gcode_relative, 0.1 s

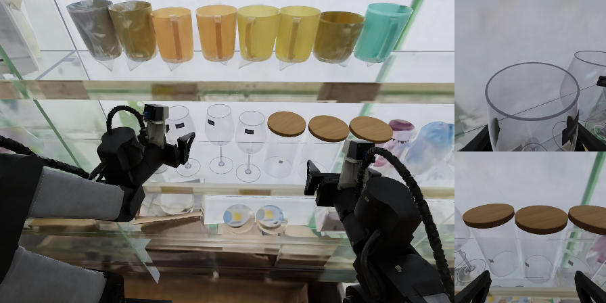R 267 -210 132, 99 1 -13, 1 -100 -1, 93. L 372 147 135, 92 -38 -8, -38 -93 0, 75. Camera -88 0 513, 72 4 -69, 4 -100 -1

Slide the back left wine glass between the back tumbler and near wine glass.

T1 G91 G1 X0.0 Y0.0 Z0.0 A0.0 B0.0 C0.0 S93.2
T2 G91 G1 X0.1 Y0.0 Z-1.9 A0.0 B0.2 C0.1 S68.1
